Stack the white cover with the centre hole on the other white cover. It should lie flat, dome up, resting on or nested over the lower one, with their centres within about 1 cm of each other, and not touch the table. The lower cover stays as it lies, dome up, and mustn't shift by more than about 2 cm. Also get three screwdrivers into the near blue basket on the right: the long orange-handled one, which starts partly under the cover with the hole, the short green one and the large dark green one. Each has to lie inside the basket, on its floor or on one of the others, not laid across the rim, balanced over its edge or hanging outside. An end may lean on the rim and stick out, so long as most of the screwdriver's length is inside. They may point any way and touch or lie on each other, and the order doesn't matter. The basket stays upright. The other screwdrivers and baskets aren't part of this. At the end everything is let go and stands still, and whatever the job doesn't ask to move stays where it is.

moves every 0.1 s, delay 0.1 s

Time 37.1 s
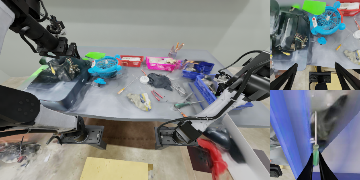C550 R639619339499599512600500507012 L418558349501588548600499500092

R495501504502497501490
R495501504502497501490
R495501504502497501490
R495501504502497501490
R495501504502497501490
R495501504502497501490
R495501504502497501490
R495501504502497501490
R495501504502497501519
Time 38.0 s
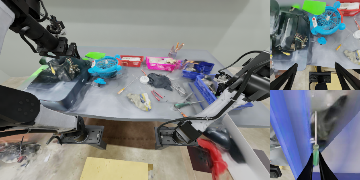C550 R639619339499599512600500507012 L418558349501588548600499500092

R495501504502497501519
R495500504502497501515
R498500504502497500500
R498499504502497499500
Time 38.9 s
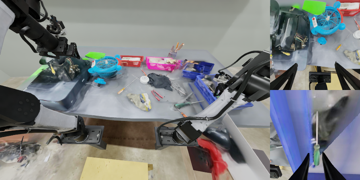C550 R639618339499599513600500507030 L418558349501588548600499500092

R484434508504500498511
R464435506503502500511
R440451507503506500506
R430460513507509497500
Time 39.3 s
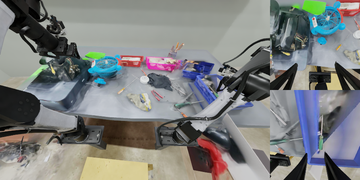C550 R633604339495599510600504507040 L418558349501588548600499500092

R419474510507513498500
R419486508505515500500
R420493507505517501500
R421494506505518500500
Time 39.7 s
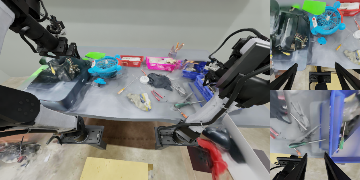C550 R607599343498599514600502501041 L418558349501588548600499500092

R422493505505519500500
R424493504505519499500
R426494504504520499500
R427495503504521500500
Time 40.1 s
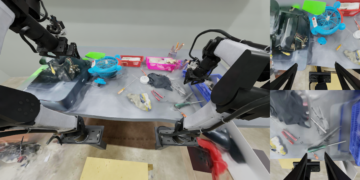C550 R579600347499599517600502491041 L418558349501588548600499500092

R429496504505522500500
R430496504505523499500
R430496504505524499500
R431496505506524499500
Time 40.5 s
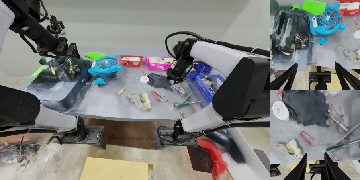C550 R552601349501598518598502480041 L418558349501588548600499500092

R431498509506524499500
R430495513507524499500
R428491517509523500500
R428491516509522500500
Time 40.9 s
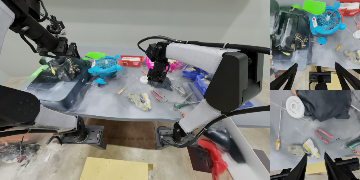C550 R527605351506598518594500466041 L418558349501588548600499500092

R428491515509522500500
R428492513509521500500
R427492513509520501500
R426492513509519501500
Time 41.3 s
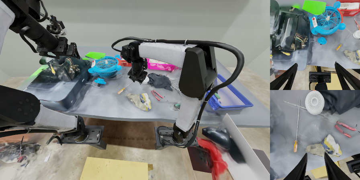C550 R501606355511597520588500453041 L418558349501588548600499500092

R432501513508518500500
R437510513508517500500
R457521510506513498500
R473526508504510498500
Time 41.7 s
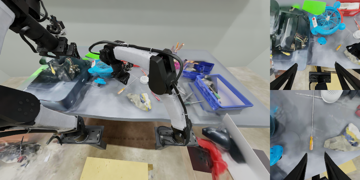C550 R480610358515597520581499442041 L418558349501588548600499500092

R489521505503506498500
R495514505503504498500
R497507504504502499500
R498507503503501498500
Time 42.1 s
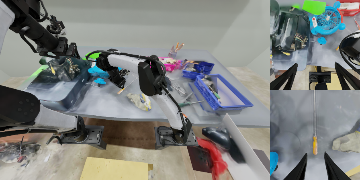C550 R475620359520596518577496436041 L418558349501588548600499500092

R500506502503500497500
R501505501502500497500
R501502501503500498500
R501501501503500498500
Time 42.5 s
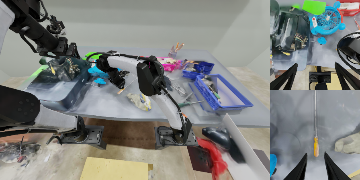C550 R474623359520596518576496435041 L418558349501588548600499500092

R501499501503500498500
R500497501503500498500
R500496501503500498500
R500496501503499498500
R499497502503499499500
R499497502503499499500
R500497501503499498500
R500497501503499498500
R500496501503499498500
R500496501503499498500
R500496501503499498500
R500497501503499498500
R500497501503499499500
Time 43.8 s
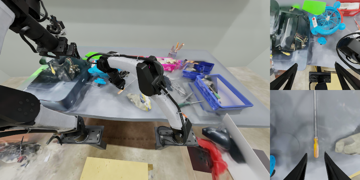C550 R474624359520596518576496435041 L418558349501588548600499500092

R499497501
R500497500
R500496500
R500496500
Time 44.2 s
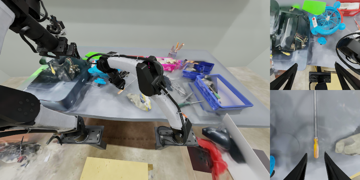C550 R475624359521596519576496435041 L418558349501588548600499500092

R500496500
R499495500
R499495501
R499495501
R499495501
R499495501
R499503499
R499512497
R500518495
R500516495
R500509498
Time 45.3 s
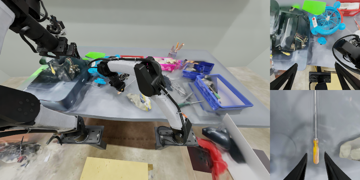C550 R474631358521596519577496436041 L418558349501588548600499500092

R501506499
R500503500
R500501500
hold
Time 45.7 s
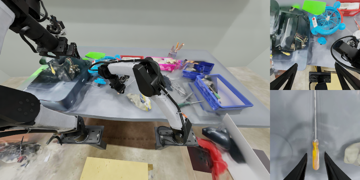C550 R474634358521596520577496436041 L418558349501588548600499500092

hold
hold
hold
hold
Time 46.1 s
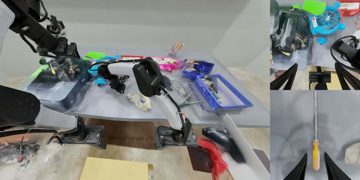C550 R474634358521596520577497436041 L418558349501588548600499500092

hold
hold
hold
R501500499500500500460
R501500499500500500460
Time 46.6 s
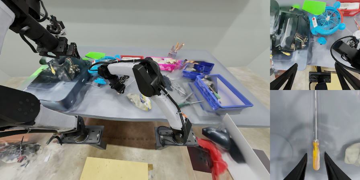C550 R474634358522595521577497436029 L418558349501588548600499500092

R500497498500500500483
R501498498499500500488
R501498498499500500488
R500498499500500500488
R500498499
R500498499
R500498498
R500498498
R500498498
R500498498
R500498498
R500498499
R500498499
R500498499
R500498499
R500498499
R500498499
R500498499
R499498499
R500498499
R499498499
R499498499
R499498499
R499498499
R499498499
R499498499
R500498499
R500498500
R500498500
R495488504502500504490
R489478508504500507490
R491457507504500507490
R492436506505500508490
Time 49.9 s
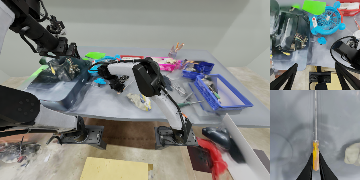C550 R474633358522595521577496436013 L418558349501588548600499500092

R512422503505498507490
R532417498504496506490
R557434494503493504490
R574458495501491501490
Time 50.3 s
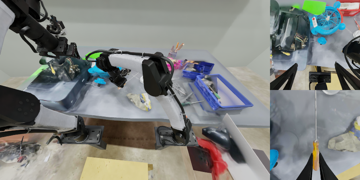C550 R480614356519595523578499437013 L418558349501588548600499500092

R582479496499489499490
R581487495499487498490
R579488494499485499490
R578486493499484499490
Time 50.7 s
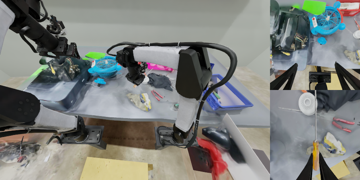C550 R507608352519595523581498442013 L418558349501588548600499500092

R578486494499484499490
R577487493500483499490
R576489493500482499490
R575489492500481498490
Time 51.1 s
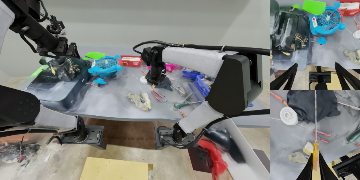C550 R535605349518596523586496448013 L418558349501588548600499500092

R574490492499480498490
R574491492499479498490
R573491493500478498490
R572491492500477498490
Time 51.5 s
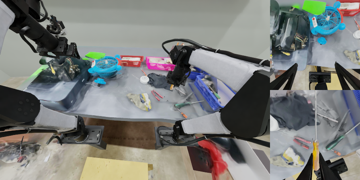C550 R562603345518596523589494455013 L418558349501588548600499500092

R572491492500476498490
R571492493500475498490
R571490496502475498490
R573487501503475498490
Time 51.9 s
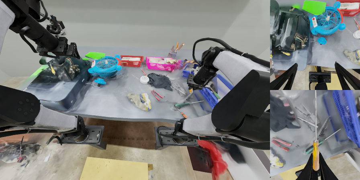C550 R589602338517596521593492464013 L418558349501588548600499500092

R575484504505475497490
R577484504505476497490
R577485503505477496490
R578485501505477496490
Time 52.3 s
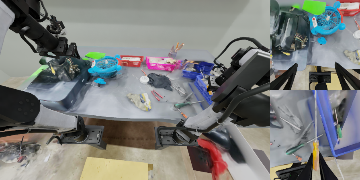C550 R614601335514596523597491477013 L418558349501588548600499500092

R578486499505478497490
R580486499505479496490
R581487500506480496490
R581488499506481495490
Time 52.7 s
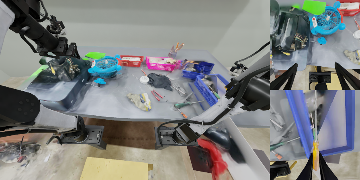C550 R641599331511596524599491491013 L418558349501588548600499500092

R573505499506483496490
R564522499505485497490
R539536500504488500490
R520542502503491501490
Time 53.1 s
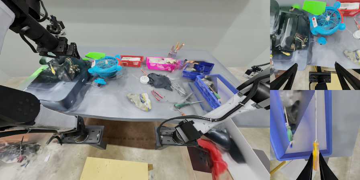C550 R664604329509596527599489503013 L418558349501588548600499500092

R508533503503493501490
R501530502503495503490
R501524501503497503490
R500521501503498503490
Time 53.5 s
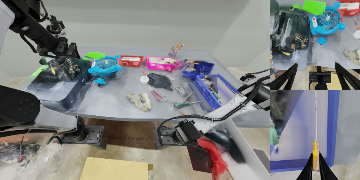C550 R667614329508596527599489508013 L418558349501588548600499500092

R500516501503498503490
R501513501503498502490
R501509501503498502490
R501507501503498502490
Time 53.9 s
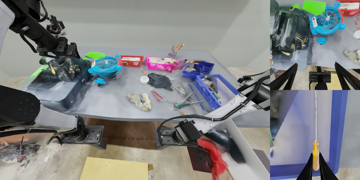C550 R667618329507596527599490508013 L418558349501588548600499500092

R501506501503498502490
R501506501503498502490
R501506501503498502490
R501506501503498502490
R502505501503499502490
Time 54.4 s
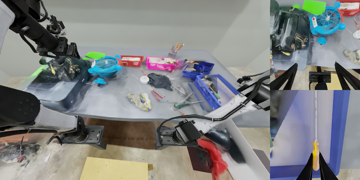C550 R666619329506596527599491509013 L418558349501588548600499500092

R502501500
R502500500
R502500500
R502500500
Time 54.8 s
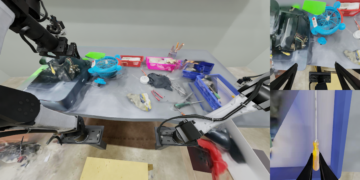C550 R666619329505596529599492509013 L418558349501588548600499500092

R502500500
R502500500
R502500500
R502500500
hold
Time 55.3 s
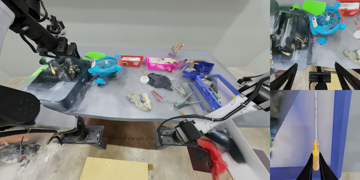C550 R666619329505595530599492509013 L418558349501588548600499500092

hold
hold
hold
R502500500500500499520
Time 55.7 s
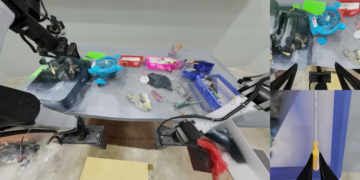C550 R666619329504595530599493509013 L418558349501588548600499500092

R501500500500500499520
R500500500500500499516
R496501500
R496501499
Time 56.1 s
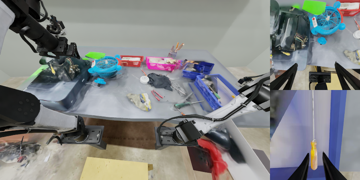C550 R668619329506595530599490509032 L418558349501588548600499500092

R496501499
R502490502501500498500
R508479504502500494500
R506457504503500493500
R502439503503501493500
R476435499502510496523
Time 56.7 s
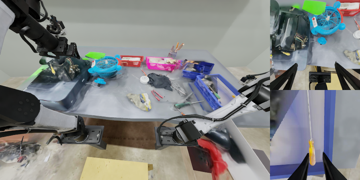C550 R670614330509594531599487509032 L418558349501588548600499500092

R452438497501519498523
R428455493500530501511
R419469496500536501500
R418486496500541503500
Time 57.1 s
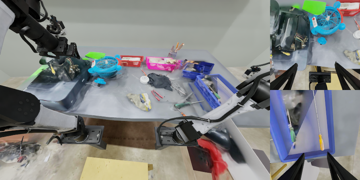C550 R656600329515594530599487493054 L418558349501588548600499500092

R420498493500544505500
R422502491501547505500
R423500490501548503500
R425499489502549502500
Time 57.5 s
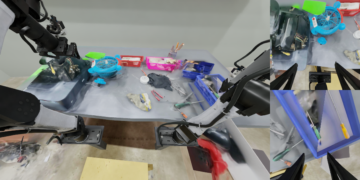C550 R629601331519596522591492459054 L418558349501588548600499500092

R427500489503549501500
R428503487503550500500
R428504485503551500500
R433511485504551499500
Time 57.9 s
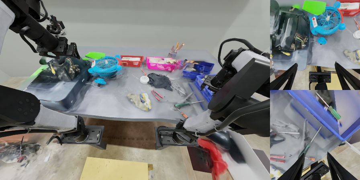C550 R603602332522597514569494428054 L418558349501588548600499500092

R438517485505551498500
R456529485505544498500
R473537486505536497500
R490534488504526496500
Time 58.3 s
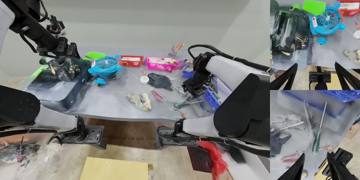C550 R584608332524597506543495410054 L418558349501588548600499500092

R498528490503516496500
R502520491502510496500
R502517490500506496500
R502512490499504496500
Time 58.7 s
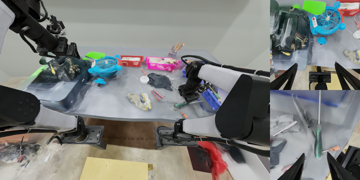C550 R581618331525597505524499403054 L418558349501588548600499500092

R502509491499502496500
R502506492499502496500
R502504492499502496500
R502503492499502496500
